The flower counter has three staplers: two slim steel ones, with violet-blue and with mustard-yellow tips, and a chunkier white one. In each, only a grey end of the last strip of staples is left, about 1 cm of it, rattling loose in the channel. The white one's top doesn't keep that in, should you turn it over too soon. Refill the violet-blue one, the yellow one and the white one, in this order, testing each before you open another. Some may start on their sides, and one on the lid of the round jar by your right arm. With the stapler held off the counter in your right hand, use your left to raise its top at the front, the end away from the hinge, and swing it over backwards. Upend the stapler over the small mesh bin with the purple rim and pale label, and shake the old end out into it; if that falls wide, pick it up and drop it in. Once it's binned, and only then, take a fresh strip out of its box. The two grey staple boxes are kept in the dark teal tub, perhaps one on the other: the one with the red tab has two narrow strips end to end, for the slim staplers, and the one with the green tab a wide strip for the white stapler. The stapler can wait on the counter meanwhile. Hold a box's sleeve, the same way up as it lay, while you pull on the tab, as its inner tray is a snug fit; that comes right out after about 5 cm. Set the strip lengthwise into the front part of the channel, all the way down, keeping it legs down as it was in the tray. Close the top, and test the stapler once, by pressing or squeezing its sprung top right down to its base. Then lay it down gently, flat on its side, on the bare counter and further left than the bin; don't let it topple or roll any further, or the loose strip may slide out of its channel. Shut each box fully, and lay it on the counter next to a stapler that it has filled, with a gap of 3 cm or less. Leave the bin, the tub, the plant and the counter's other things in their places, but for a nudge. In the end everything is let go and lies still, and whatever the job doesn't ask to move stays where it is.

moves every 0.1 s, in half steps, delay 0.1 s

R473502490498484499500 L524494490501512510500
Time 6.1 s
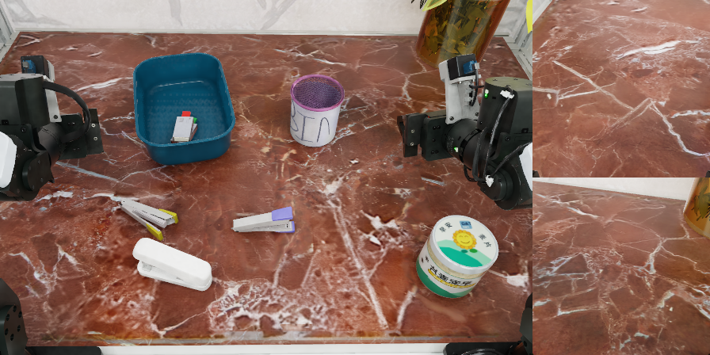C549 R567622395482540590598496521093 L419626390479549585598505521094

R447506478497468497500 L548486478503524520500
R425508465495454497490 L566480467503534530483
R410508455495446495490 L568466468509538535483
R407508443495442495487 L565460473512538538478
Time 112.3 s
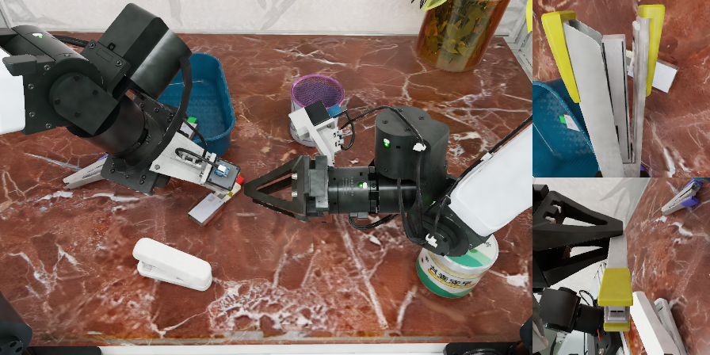C549 R495609343402516510518587546046 L471610354519587545465549420017

R491494506
R487494505
R481496505
R481496505
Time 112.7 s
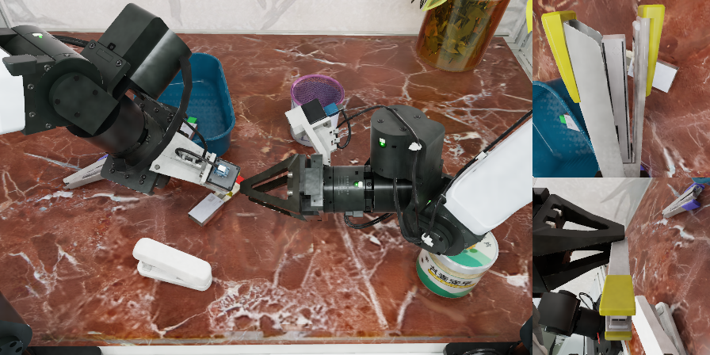C549 R494609343402516510519587546046 L471610354519587545465549420017

R483498504
R483496504
R479496505
R481494505
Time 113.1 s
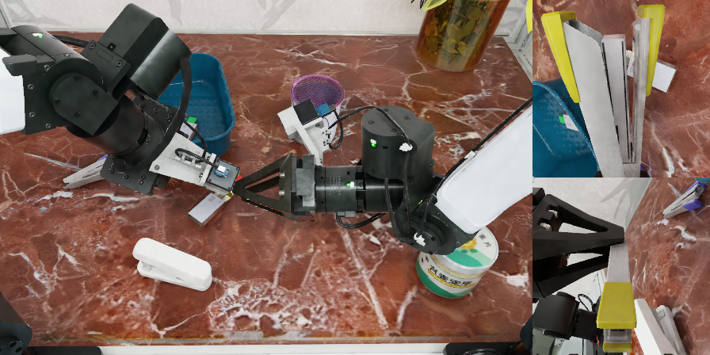C549 R492610344402516510519587546046 L471610354519587545465549420017

R483494506
R483496506
R486496503
R490496502
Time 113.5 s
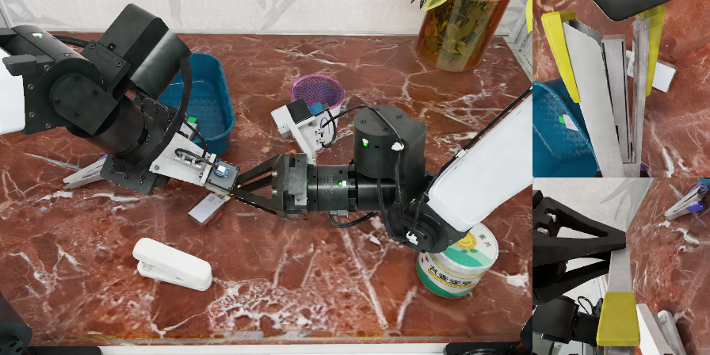C549 R490610344402516510519587546046 L471610354519587545465549420017

R492494502
R495494503
R494494501
R494494501
R494494501499502502460
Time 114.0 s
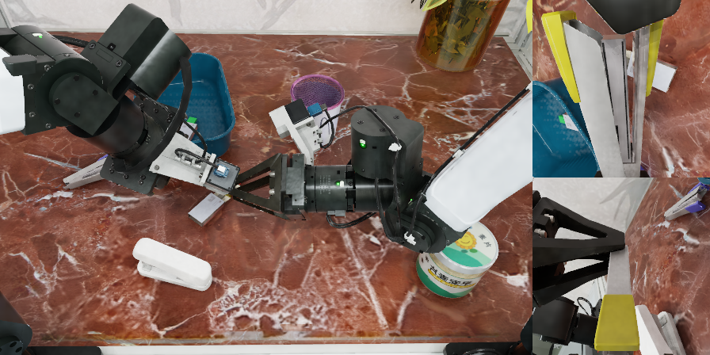C549 R489610344402515511519587546046 L471610354519587545465549420017

R497496503499500502460
R499500502500500500474
R498500500500500500485
R500500500500500500485
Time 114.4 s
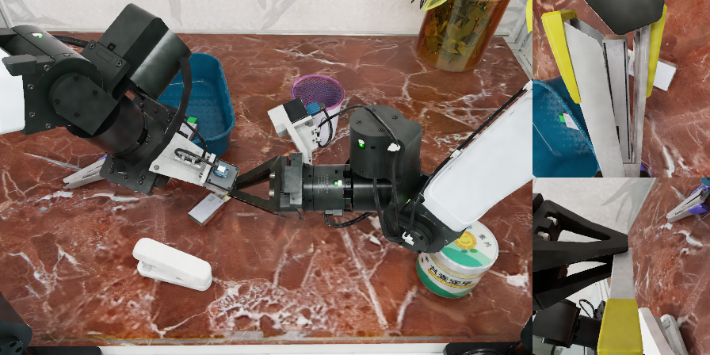C549 R489609344402515511518587546017 L471610354519587545465549420017

R500500500500500500485
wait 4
L500500500500500500514
hold
L500500500500500500496
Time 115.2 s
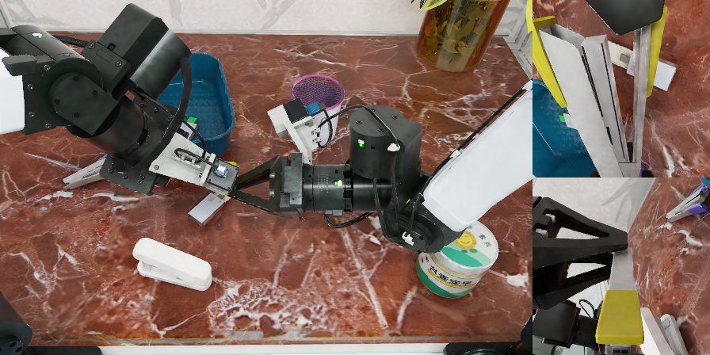C549 R489610344402515511518587545016 L471610354519587545465549420026

L500500500500500500495
L500500500500500500495
L500500500
hold
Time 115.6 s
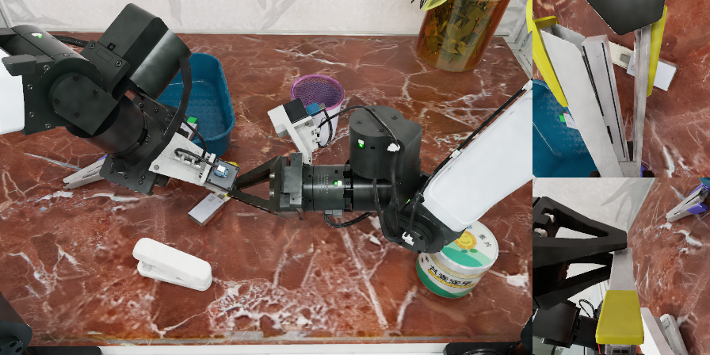C549 R489610344402515511518587545016 L471610354519587545465549420022

hold
hold
hold
L500500500500500500521
L500502500500500500521
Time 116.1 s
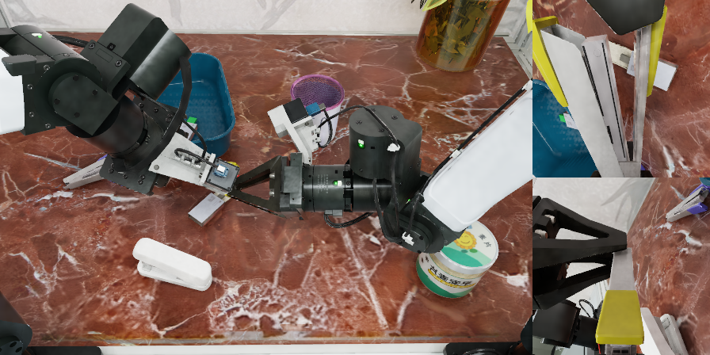C549 R489610344402515511518587545016 L471610354519587545465549420030

L500500500500500500512
L500500500
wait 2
L498486492
L494470485
L490456478
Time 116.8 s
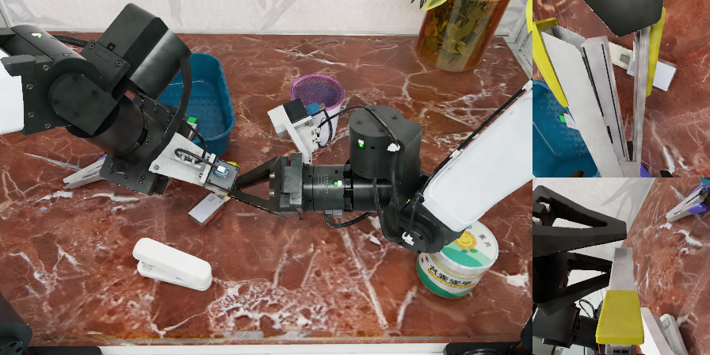C549 R489610344402515511518587545016 L471609353519587545464549420041

L486454477
L484472479
R503500503513498495490 L487486481498502492495
R505500505528498489490 L491492482503508479495
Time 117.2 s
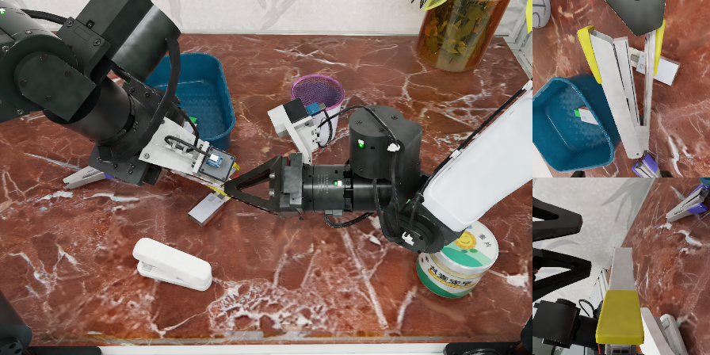C549 R489610344402515511519587546016 L471602351522586547464552422041

R508498506537498484490 L501490481507512469495
R508494508540498486490 L508496483508514467495
R506494509536498487490 L520498491507516469495
R506500507524498490490 L523500494505516472495
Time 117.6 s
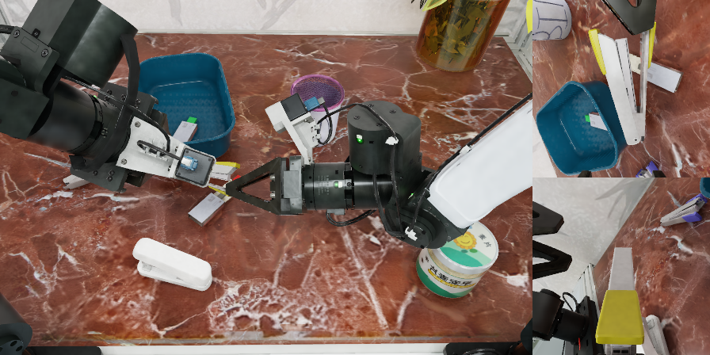C549 R489610345403520512523576561016 L470599348538578550469561427032

R505500505513500493490 L524498496507516471495
R505498503507500496490 L523494494509516471495
R503492505 L519496495506514476495
R503488505 L516498498504510483495
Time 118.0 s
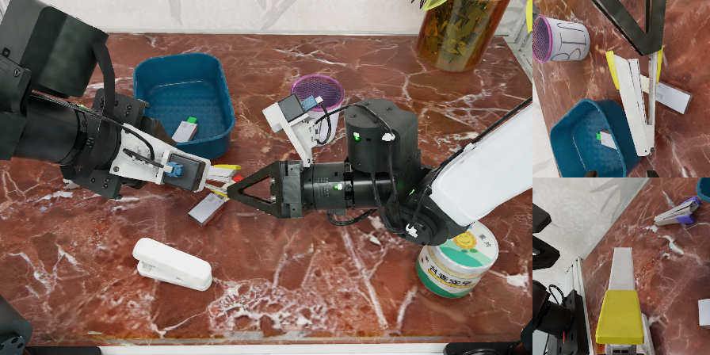C549 R490611345403523512525572564016 L472598347549571550472567431026

R501486506 L513504503499506490495
R501488504 L509510502499504496495
R501494504 L505512503498502499495
L500514502498500499495
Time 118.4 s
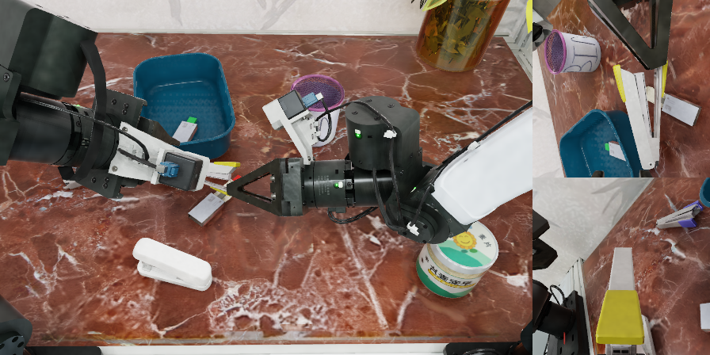C549 R489610345403522512524571566016 L474596347555567550474570434019

L500512502496500499495
L500508502498500500495
L500502502500500500495
L500500500500500500495
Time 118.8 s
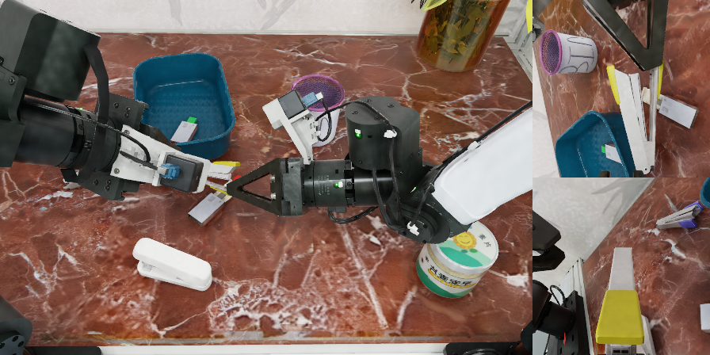C549 R489610345403522512524571566016 L474598347555568549474569433011

L500500500500500500495
L500500498500500500495
hold
hold
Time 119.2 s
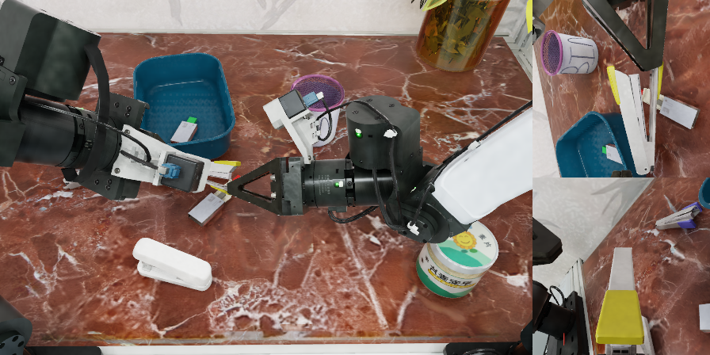C549 R490610345403522512525571566016 L474598347555568549474569433000

hold
L521510493500502502500
L544518487499506504500
L562526482500506506500
L563524488500502506500
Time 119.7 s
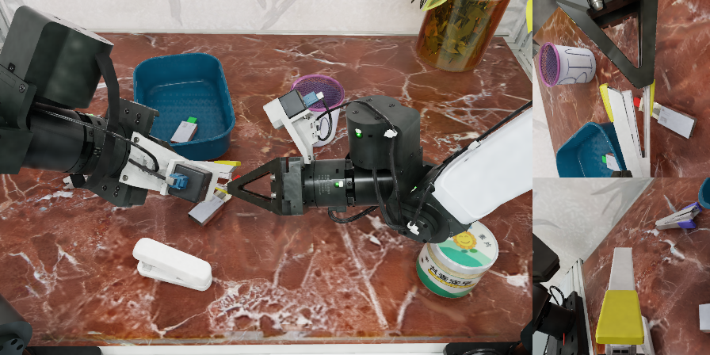C549 R490610345403522512525571566016 L479599344557568546470569435000

L542530512501494504500
L525530535502490501500
L510522541505488497500
L509516537505490497500
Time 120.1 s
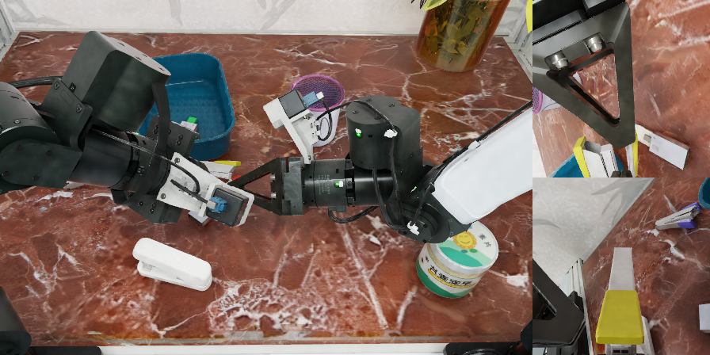C549 R490610345403522512525571566016 L486606344555572542464566434000

L504504526505492497500
L505496519505494497500
L500496515504494499500
L499496513502494500500
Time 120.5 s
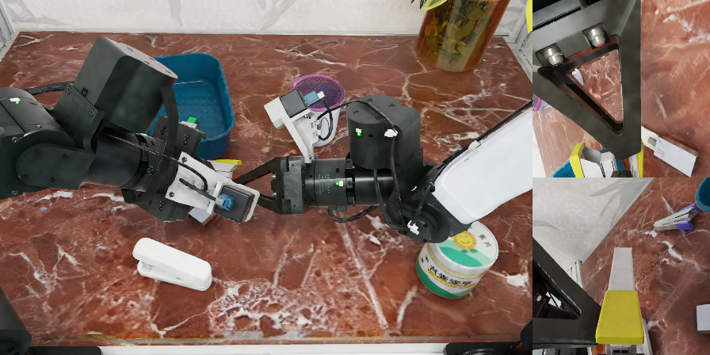C549 R490610346403522513525571566016 L487607346556570544466568435000

L497500511502494500500
L497500511
L495486530
L496470549
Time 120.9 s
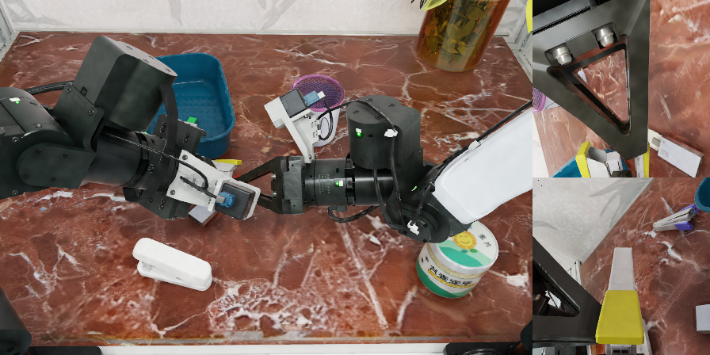C549 R490610346404522514526571565016 L487607347556570545467568435000

R499498496 L487458563
R496496491 L481446565
R495496487501494504490 L467452556
R496496491 L461460541500510502500
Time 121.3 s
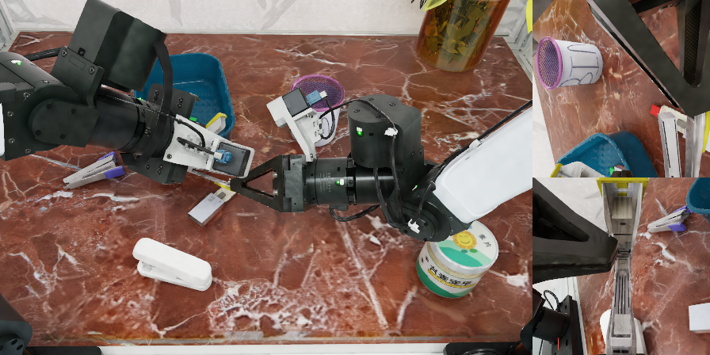C549 R490610347404523515527571565016 L484602358553569549472569433000

R497498495 L452476529499512502500
L449486519497514503500
R502504500 L446498505496516501500
R502506501 L443506496496516501500
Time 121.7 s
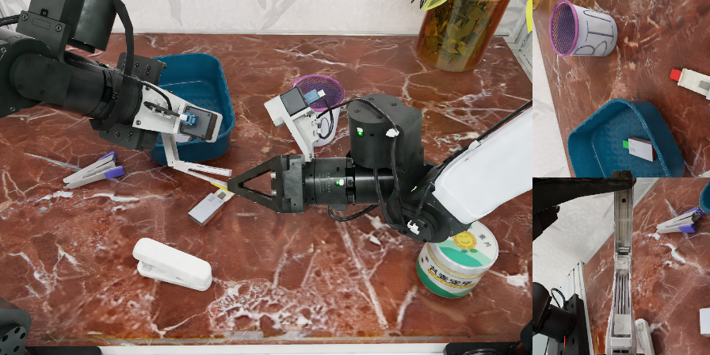C549 R490609345403521513524571566016 L473599366551569551473569433000

R502508501 L446514483498518499500
R502508501 L451524471498518499500
R502508501 L475522465498518499500
R502506501 L498512468495518497500
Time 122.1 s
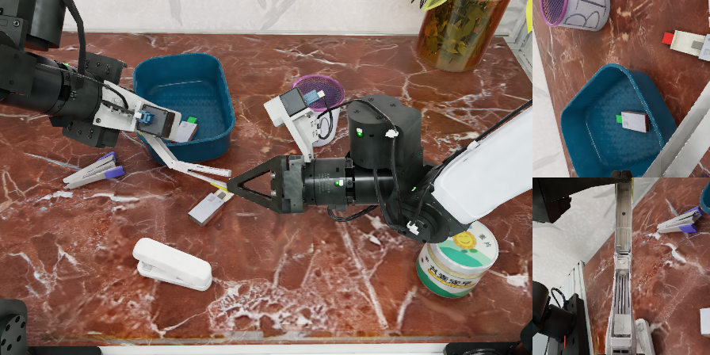C549 R490609345403521513524571566016 L462601368551570551473569433000

R502504501 L512502474497516497500
R503502503 L505484464497512497500
L498468451495510497500
L493452438495508497500
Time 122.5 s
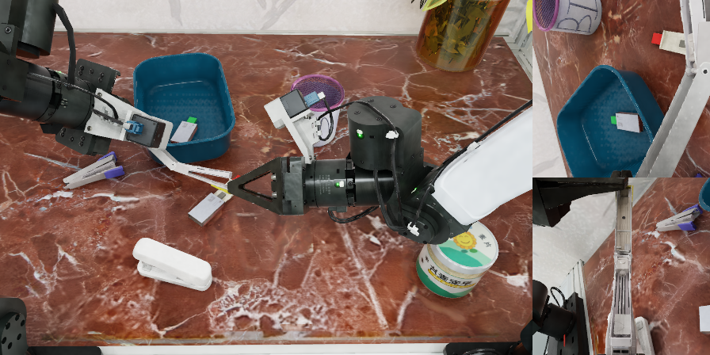C549 R490609345403521513524571566016 L461601365552570549470569434000

L492444436495508497500
L498456451495508495500
L503476464493508496500
L508494473491508496500
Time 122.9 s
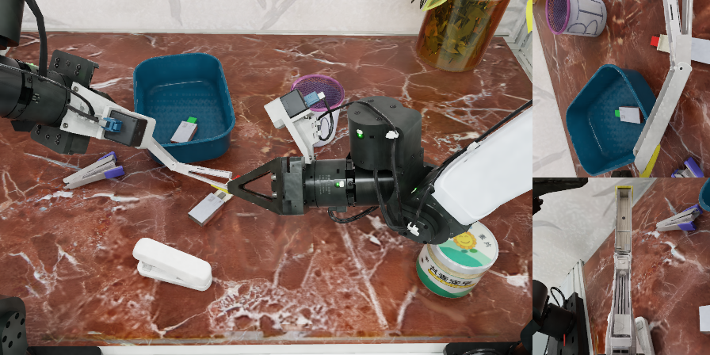C549 R490609345403521513524571566016 L458595359553569549470570435000

L509494479493508498500
L508492483497508497500
L509490485497508497500
L509488487499508496500
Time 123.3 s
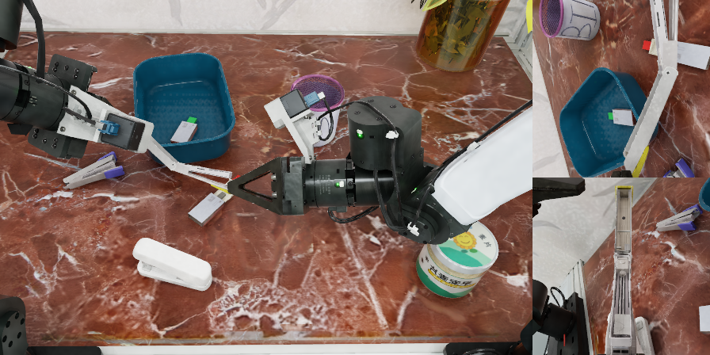C549 R490609345403521513524571566016 L459595358553570547470568433000

L506490492
L503494495
hold
hold
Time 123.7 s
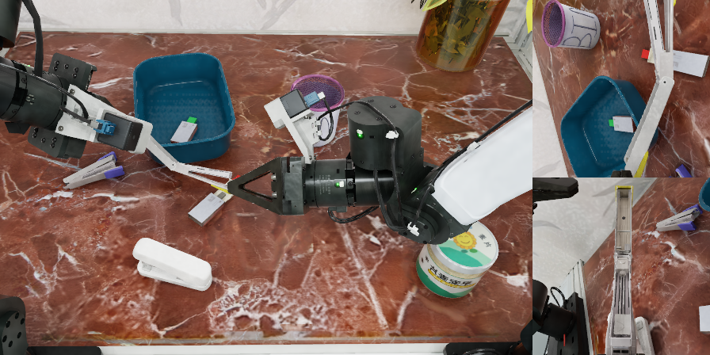C549 R490610345403521513524571566016 L460594357556570545469568434000

hold
hold
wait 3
R515496525496502501490 L504508501494490500506
R531492550495502503490 L509518502489480497506
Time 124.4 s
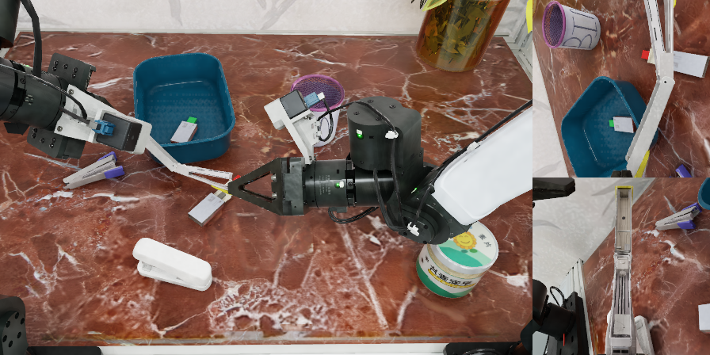C549 R490610345403522513525571566016 L460594357556570545469568434000

R541488564493502504490 L511526501484472496506
R539482566494498508490 L511536501481466497509
R534480562494494508490 L506546500477462498509
R532484554494492508490 L503546503477462498505
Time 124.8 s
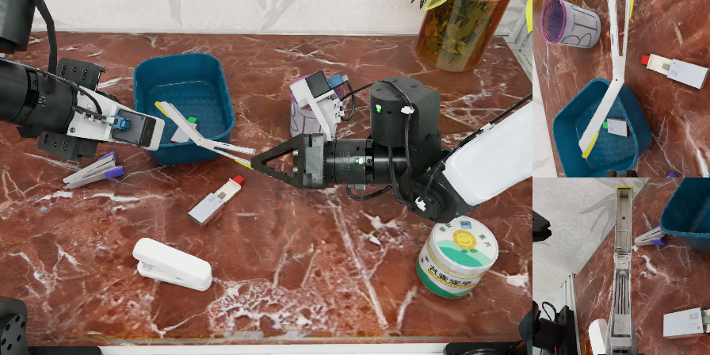C549 R498609357404521518527574561016 L462596356554571546476565427008

R535488555491490506490 L503548505479460497508
R536488555491490506490 L503550505479458497508
R535488555491490506490 L505550505479460497505
R536490555491490506490 L503548505477458498509
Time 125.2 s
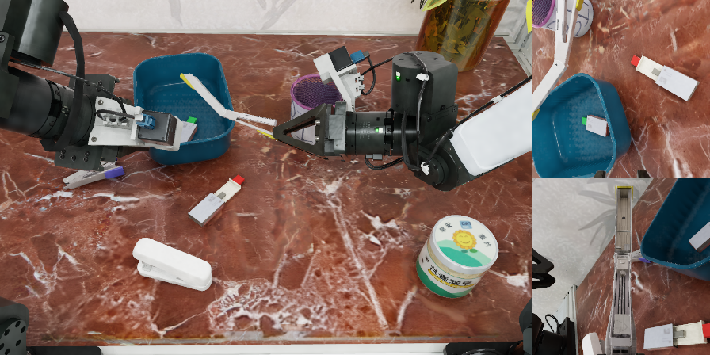C549 R505606368403518519526577558016 L464600355549574546489557419018

R536492555491490506490 L504548507477458498508
R536492553491490506490 L503548505479460499500
R537492557493490506490 L505552503479460499508
R539492558493490506490 L505552503479458499508
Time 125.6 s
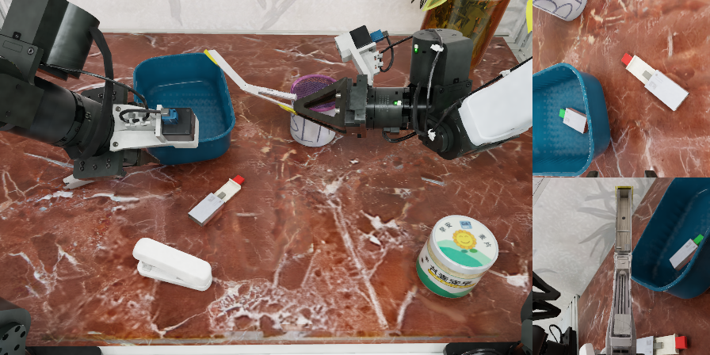C549 R512605379403515519523581554016 L467605354543578545503548413027

R536492555493492506490 L505548503481460499505
R541494556491492506490 L503548503481458499508
R541494556489492507490 L503548503481458499508
R539496556489492507490 L505548503481460499505
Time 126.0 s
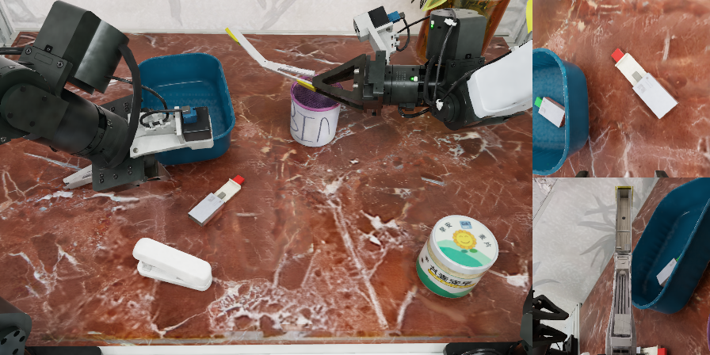C549 R519602391403513520521583552016 L469610354538582543517539410039

R525500533491492504490 L507552502479456497506
R508504508492490502490 L506554500477452498506
R498506492449496511490 L508556500474448496500
R494504493405502518490 L508556500474446496500
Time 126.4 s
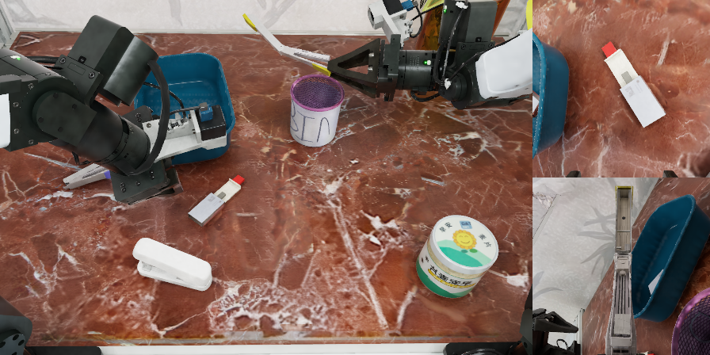C549 R524602397403512520520586548016 L471616353532586539533528410046

R495502495370508524490 L507550502474446496500
R495502497350512527490 L508546506476446496500
R495502497340514530490 L508538508478446495500
R495502497334514529490 L511532512480446495500
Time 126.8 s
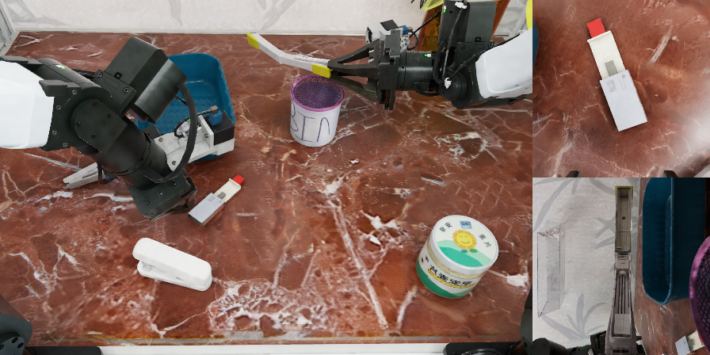C549 R524602397403512520511599494016 L473624351526592531554513417046

R495502497378510522490 L510526514480446495500
R495502497423504515490 L507526513478446495500
R496488499461498508490 L502520510485460498500
R496474499481496505490 L499514504492474500500
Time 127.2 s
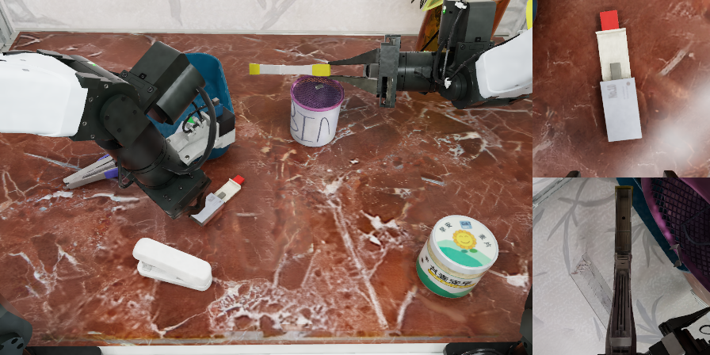C549 R524602397403513520498580440016 L475627353522594525574501432046

R496488499490496502490 L496510499497486503500
R495502497495494503490 L496510499497492505500
R495504495499494502490 L496510499499494504500
R495504495499494502490 L496510499499496504500
